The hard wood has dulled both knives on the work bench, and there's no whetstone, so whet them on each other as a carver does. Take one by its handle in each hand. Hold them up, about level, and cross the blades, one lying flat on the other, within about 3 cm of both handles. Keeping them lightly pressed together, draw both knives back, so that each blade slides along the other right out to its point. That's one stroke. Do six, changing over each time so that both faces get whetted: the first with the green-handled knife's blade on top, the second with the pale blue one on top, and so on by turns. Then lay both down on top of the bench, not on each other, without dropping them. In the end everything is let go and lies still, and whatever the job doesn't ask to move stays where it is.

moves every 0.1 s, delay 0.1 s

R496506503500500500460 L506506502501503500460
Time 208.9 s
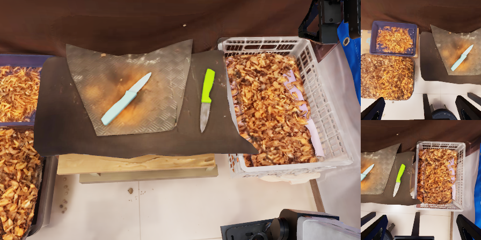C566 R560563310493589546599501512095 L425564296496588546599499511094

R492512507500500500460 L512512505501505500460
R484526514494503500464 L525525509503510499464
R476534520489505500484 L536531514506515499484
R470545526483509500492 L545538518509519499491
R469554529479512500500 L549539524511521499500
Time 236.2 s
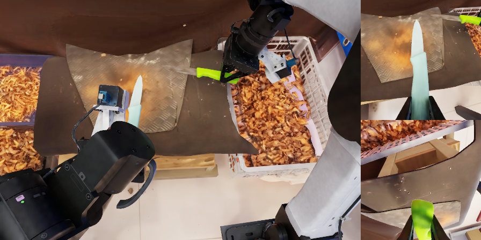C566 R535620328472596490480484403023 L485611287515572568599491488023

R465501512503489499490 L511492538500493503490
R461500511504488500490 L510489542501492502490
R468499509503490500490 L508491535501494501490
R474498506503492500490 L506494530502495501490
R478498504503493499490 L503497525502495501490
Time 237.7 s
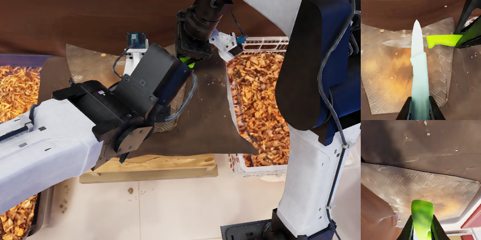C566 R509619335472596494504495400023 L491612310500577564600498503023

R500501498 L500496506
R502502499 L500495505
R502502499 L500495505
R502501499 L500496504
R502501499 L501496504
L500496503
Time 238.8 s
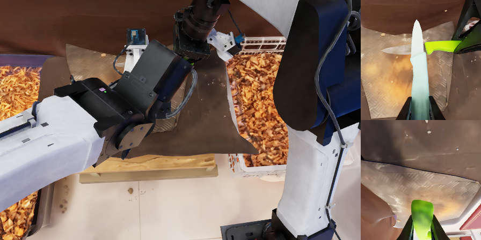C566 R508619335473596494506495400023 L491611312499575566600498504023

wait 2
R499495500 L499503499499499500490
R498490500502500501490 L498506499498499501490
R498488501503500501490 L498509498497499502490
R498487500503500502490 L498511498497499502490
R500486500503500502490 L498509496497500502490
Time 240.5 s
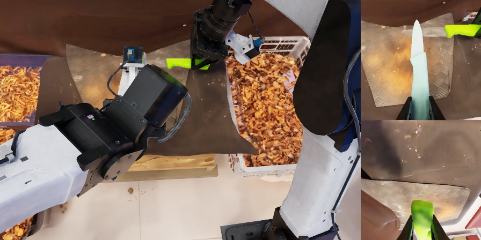C566 R518617333474596494497493400023 L489613304502575566600499499023

R528488491501508501490 L493507469499505500490
R530488489501508501490 L492507465500506499490
R532489488501509501490 L490508463500506499490
R532489486501509501490 L489510465500506499490
R531488485501509501490 L489510469500505499490
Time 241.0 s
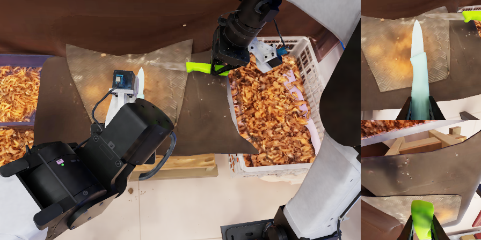C566 R530616329474596494487490401023 L487613293508573567600496492023

R517488491503506501490 L493511481498503501490
R505488497504502501490 L497511491497501502490
R487490506504497501490 L502509508495498504490
R475492512505494502490 L506506520495495504490
R463493516506491502490 L510500532496494503490
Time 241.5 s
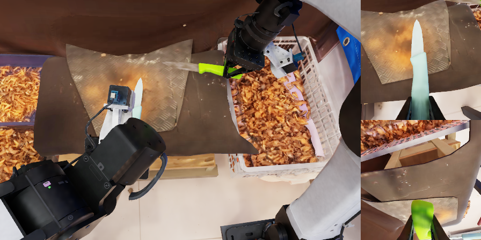C566 R534614327474596496483492402023 L486615290508575566599498490023

R459499516504490502490 L509497537497492501490
R466502513503492502490 L506499530497493501490
R465502511503492502490 L504500529498494501490
R464501509503492502490 L503501529498494500490
R469499509503493502490 L500501523498495500490
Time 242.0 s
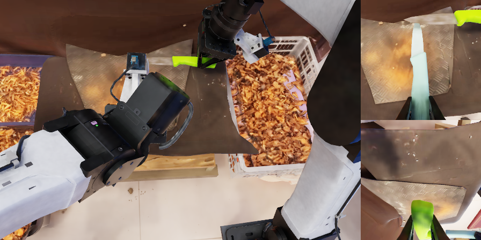C566 R521614332473596497496496400023 L490615302501576564600501498023

R472500506502494502490 L500501520498495500490
R477501504502496501490 L500501516499496500490
R485504502500497501490 L500498511499497499490
R490508501499499500490 L498496506500498499490
R496510501 L498494501500499498490
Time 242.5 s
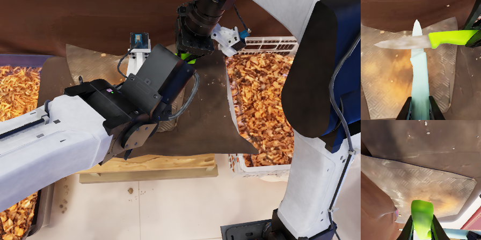C566 R509615335473596497506498400023 L491614312497576565600500504023

R500509502498501500490 L498493500501499498490
R502506502 L499493499
R504506502498502500490 L499492497
R509506502498503499490 L499492494501500497490
R514505502498504499490 L500491490502501497490
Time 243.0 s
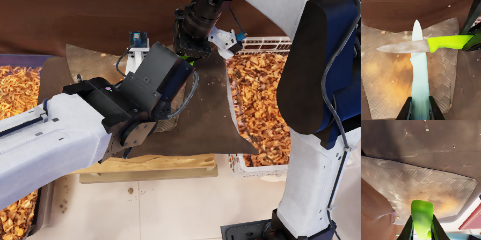C566 R508616334472596495506496400023 L490614312496577564600501505023

R520505500498506499490 L499491484502502497490
R527505500498507498490 L499491479502503497490
R533506498497508497490 L499492477503504497490
R535502498499509497490 L500491477503504497490
R535498496500509497490 L499491477504504497490
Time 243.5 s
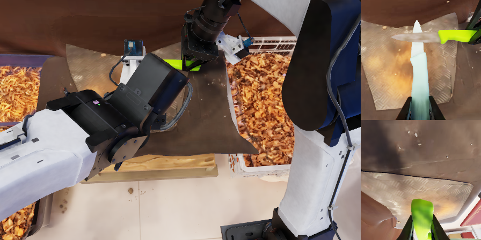C566 R513619333471595491501491400023 L489613307499577564600500502023

R534495495500509497490 L498493477504504497490
R533494495501508497490 L496495476504504497490
R532495494500508498490 L496497475504504497490
R534495490500509498490 L495499472504505496490
R536494488500510498490 L494500469504505496490
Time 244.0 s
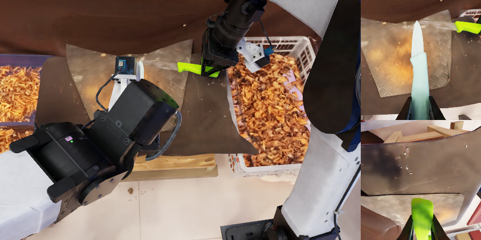C566 R525620330473596490492487401023 L488611298505574566600497496023

R533495486499510499490 L491501466505506495490
R530496487499509499490 L490503465505506495490
R517499493499505499490 L493503478504504496490
R506503498 L497501492504501497490
R488501506501498500490 L504504512503497501490
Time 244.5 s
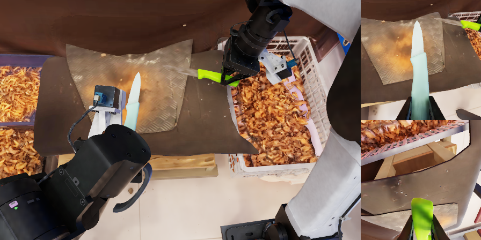C566 R535621326474596488482483403023 L485609287515568571599490488023

R475501512503494501490 L508507524502494503490
R463500516504491501490 L511507534502493504490
R458499516505490502490 L513500540504492502490
R466498513504492502490 L510492537506492499490
R471497510504494502490 L508492533506493499490
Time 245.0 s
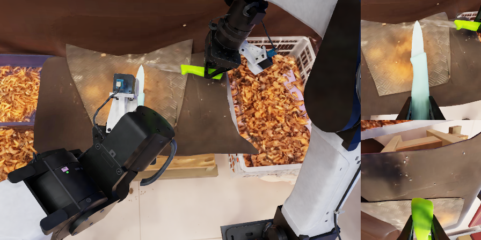C566 R524621331475596489493487401023 L488613297506569572600497495023

R475497507503495502490 L505495527504494500490
R477497505503496502490 L503497523502495500490
R479497505503496502490 L502498519501496500490
R484498504502498501490 L501498515501497500490
R488498504502499501490 L500500512
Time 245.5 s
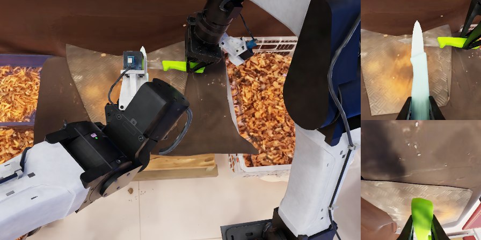C566 R514620334475596491502491400023 L490612306501567575600498501023

R490498503502499501490 L500500510500498500490
R490498502 L500500509
R490498503502499502490 L501500509500498500490
R490498503 L500501508
R491499503501499501490 L500502507500498500490
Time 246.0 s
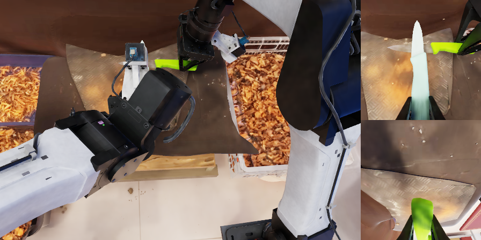C566 R511619334474596492505493400023 L491612310499567575600498504023

R493499504 L499501505
R495499503 L500500503
L500499502
L499499502
L499499502
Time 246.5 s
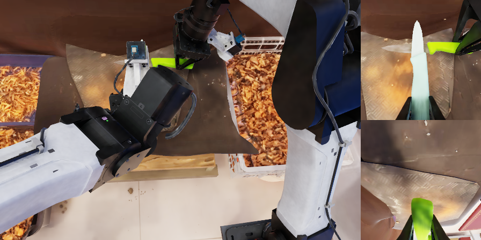C566 R509619335474596493506495400023 L491613311498567575600499505023

hold
hold
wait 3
R498499501501500501490 L501505502499499501490
R496498502 L501509503497499502490
R496495502502500501490 L501511502497500502490
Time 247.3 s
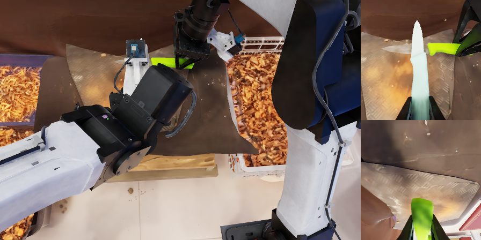C566 R509619335474596493506494400023 L491613312497567574600499505023

R496492502503499502490 L499511499497500502490
R498492501 L499508495
R500492501502500502490 L499509493497501502490
R505492501502501501490 L498509489497502502490
R510492501502502501490 L498509485497503502490
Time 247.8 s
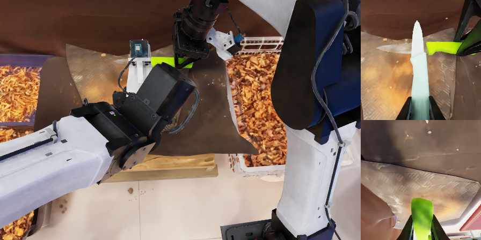C566 R508619335474596494506495400023 L491615313496567574600500506023

R517493500501504501490 L497510478497504502490
R522493498500505501490 L496510473497505502490
R528492498500507501490 L495509469497505502490
R529489498501507501490 L496506469498506501490
R528488495501507501490 L496506469498506501490
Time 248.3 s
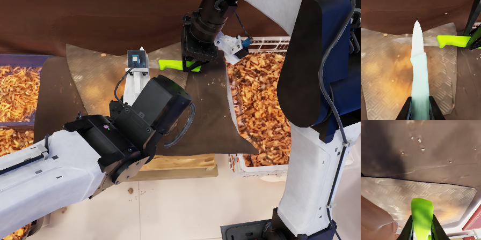C566 R514621334475596491501491400023 L490616308498567574600500503023

R527488494501506501490 L494507468498506501490
R527489493501507501490 L494508468498506501490
R528490492500507501490 L492509467498506501490
R526491490500507501490 L491510468498506501490
R523491491501506501490 L491510470498506501490
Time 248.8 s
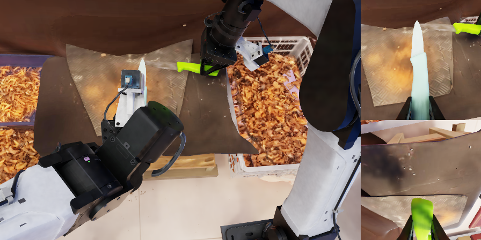C566 R525620332475596491491488401023 L489616299503567575600499496023

R519491491501505501490 L492510473498505501490
R514491494502503501490 L494509478498504501490
R512491495502503501490 L495509482498504501490
R511492494502503501490 L494509484498503501490
R511492493501503501490 L494509484498503501490
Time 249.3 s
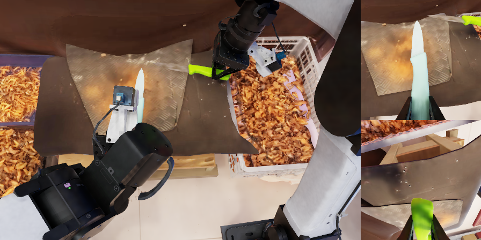C566 R530620329475596490486486402023 L487617293507566575600498492023

R511492494502503501490 L495509484498503501490
R511492494502503501490 L496509485498503501490
R510492494502502501490 L495510486498503501490
R507492496 L495509488498503501490
R505492497 L496508489498502501490
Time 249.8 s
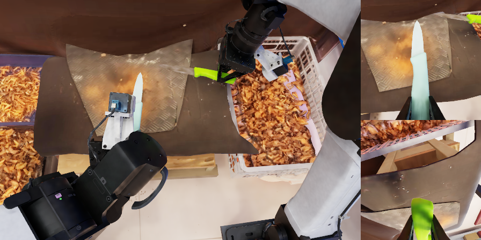C566 R533620327475596489483485403023 L486617291509565575600497491023

R503492497 L498507491498502501490
R503492498 L498508491498502502490
R503492498503501501490 L498508491498502502490
R503492498503501501490 L498508491498502502490
R503492499 L497507493
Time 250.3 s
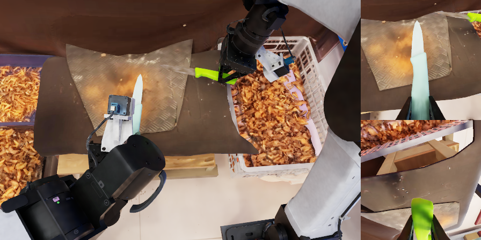C566 R534620327475596490483485403023 L486617290509565575599497490023

R502495501 L497504495
L499503497
R499502500 L500501499
R499502499
R499502499
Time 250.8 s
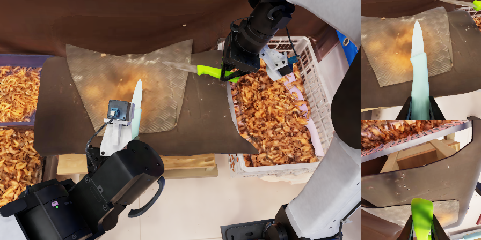C566 R535618327474596492482487402023 L485619288509566574599498489023

hold
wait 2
R499502502500494500490 L498501504
R498503503501489500490 L497501508
R495506507503476500490 L495503516499502500490
R492509510504465499490 L493504524499503500490
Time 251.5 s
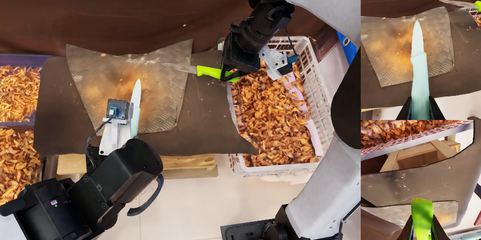C566 R534618327474596492487489402023 L484619289508567574599499490023

R491514511504457499490 L494505529500505500490
R490517508504453498490 L497503530501506500490
R493518506504451498490 L500503531501508500490
R495518506505450497490 L501502532502508499490
R497518505505450497490 L502501534503508498490
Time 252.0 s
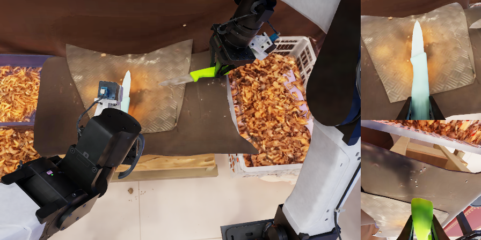C566 R531622332478597487535496406023 L478624298505570571600502491023

R497520505506449497490 L504499536504508498490
R498521504506449497490 L506500536505508497490
R499522505506449498490 L506501537506508497490
R500520506506454498490 L507502531506507497490
R500519507506460498490 L508502526506506497490
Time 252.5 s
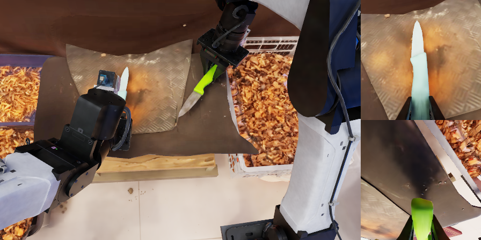C566 R529628333487598484581501441023 L474631307507573569599504487023

R500518506504470498490 L511498521507505496490
R500520504503478498490 L510497519507504496490
R501522502500486498490 L508497516506503496490
R501523500499491498490 L506500513505502497490
R500521501499495498490 L505501510505502497490
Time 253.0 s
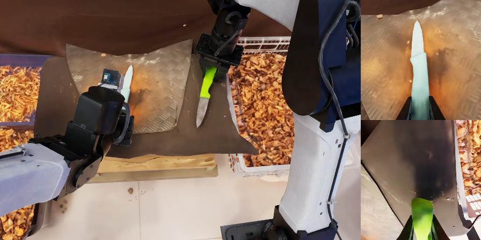C566 R529632334491599486594504467023 L475634311509571570599503484023

R500519500499496498490 L505502508504502498490
R500516500499497498490 L504501506503502498490
R500513500499498498490 L503500505502502499490
R500512499499498498490 L502500503
R500512499499498497490 L502501503
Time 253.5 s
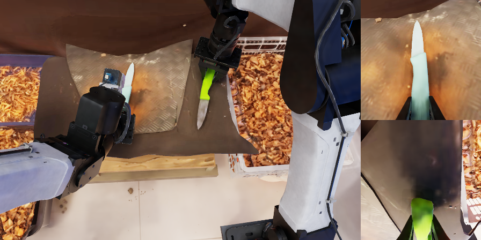C566 R529634335491599487595505469023 L476635312510569572599502484023

R500511499498498497490 L502501503
R500510499498498498490 L502501503
R500509499 L502501502
R500504501
hold
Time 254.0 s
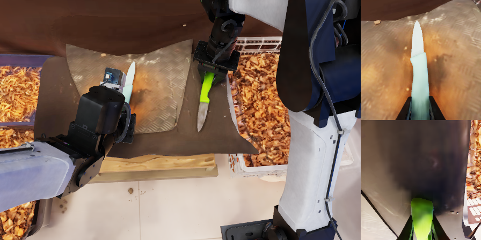C566 R529637334492599485595503470023 L476635313512568572598502483023

hold
hold
hold
hold
hold
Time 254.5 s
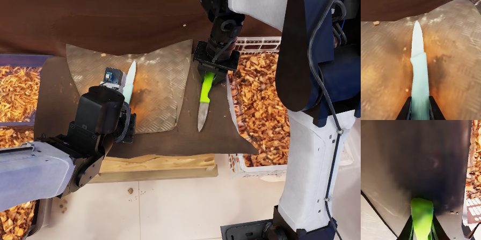C566 R529637334493599484596502471023 L477635313512568573598501482023

R500501501501500500525 L499501499499500500525
R500501501501500500525 L500501499499500500525
R500501501501500500521 L499501499499500500522
R502501498
R502501498
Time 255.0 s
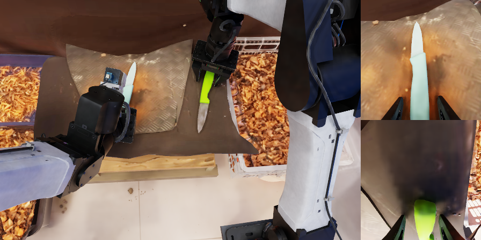C566 R529637335493599485596503471047 L477635313513568572598501482047

R502501498
R502501498
R502494498 L500492499
R502487497 L500485499
R501470492 L499468494
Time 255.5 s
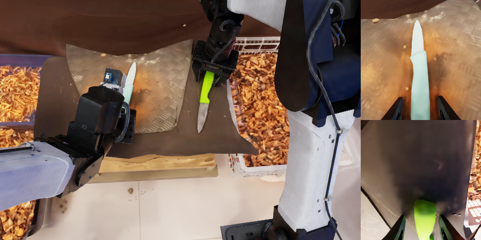C566 R529637335493599485596503471047 L476635312512569571598501482047

R500453487 L500452491
R499437480 L500441487
R495424478 L501440482
R493430480 L499457480
R494443480 L498473480497499502500
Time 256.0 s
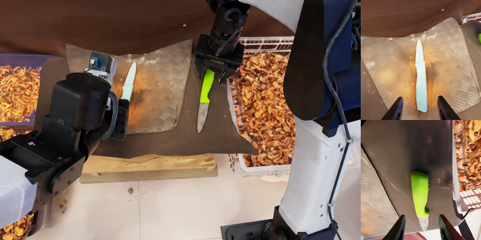C566 R529625330494599485596501472047 L476616309514566574598500481047

R497464484 L497489486496498502500
R498476488 L498495492497498502500
R498480493 L500492498
R497480495 L502488502
R497481497 L504486505504499499500
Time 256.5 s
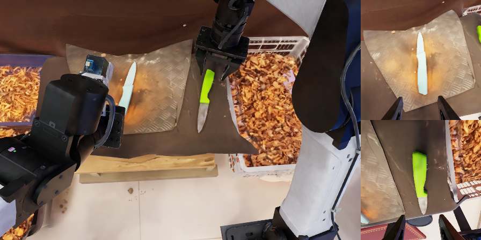C566 R528618327495598483596501472047 L474615303511571570598502482047

R497481497 L504485506505499498500
R497482498 L503486505504499498500
R497486498 L502490504503499499500
R497492499 L501494503
R499499499 L501499501
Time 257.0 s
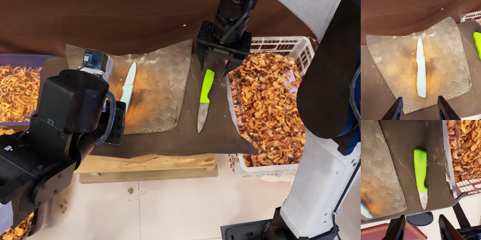C566 R528613327494599486596502471047 L475611305512568572598501483047

R499503500
R499503500
R499503500
R500503500
R500503501
R500503501
R500503501
R500503500
R500503500
R500503501
R500503500
R500502500
R500502500
R500502500
R500502499
R500502500
R500502500
R500502499
hold
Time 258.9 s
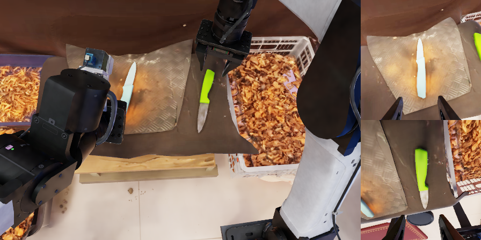C566 R528613326493599486596502471047 L475611305511568572599502483047

done
